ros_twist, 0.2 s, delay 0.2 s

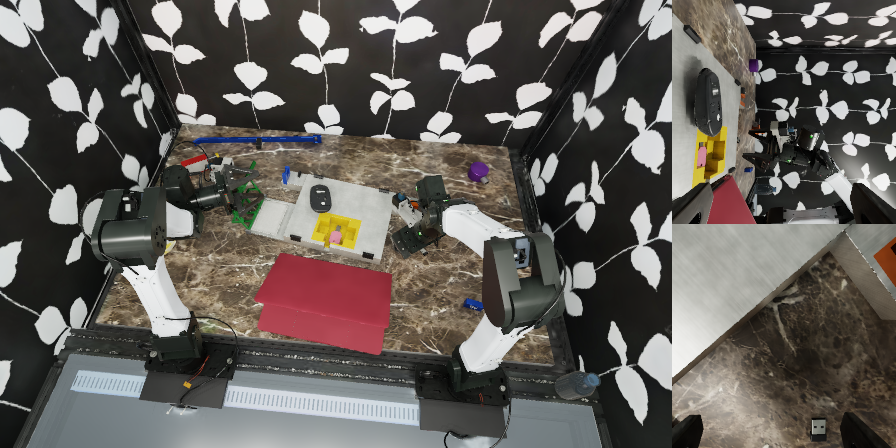R 336 -188 56, 25 20 -95, 61 -79 0, 84. L 392 213 167, 42 -91 -1, 2 -1 100, 84. Camera -175 -28 909, 54 4 -84, 9 -100 2

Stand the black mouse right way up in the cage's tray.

right_twist: {linear: {x: 0.033, y: 0.136, z: 0.032}, angular: {x: 0.03, y: -0.10, z: -0.22}}
right_gripper: {position: 0.084}
left_twist: {linear: {x: 0.000, y: 0.000, z: 0.000}, angular: {x: 0.00, y: 0.00, z: 0.00}}
left_gripper: {position: 0.084}
